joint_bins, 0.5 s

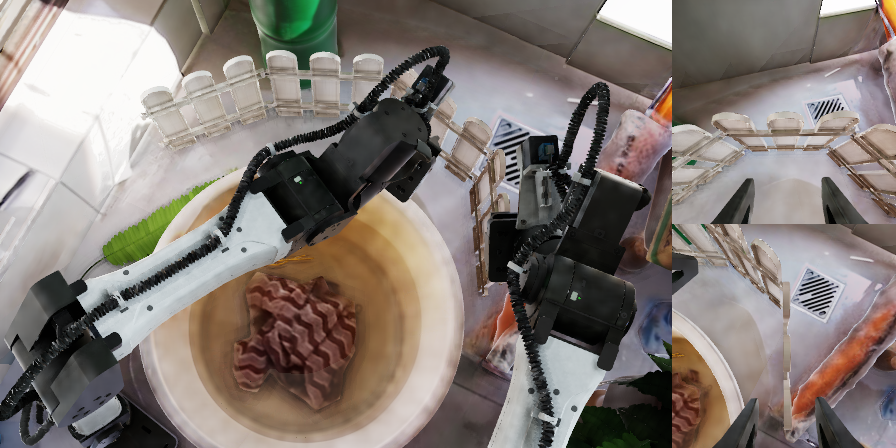R joints 14 121 130 -73 -11 -21, 472 -69 232, 38 30 -88, 62 -79 0, 41. L joints -17 105 89 -25 -11 -9, 508 93 212, 77 -5 -64, -6 -100 0, 48. Camera 198 -18 1016, 19 14 -97, 59 -81 0

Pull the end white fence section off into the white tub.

128 130 130 127 128 128 109 128 128 128 129 128 128 127
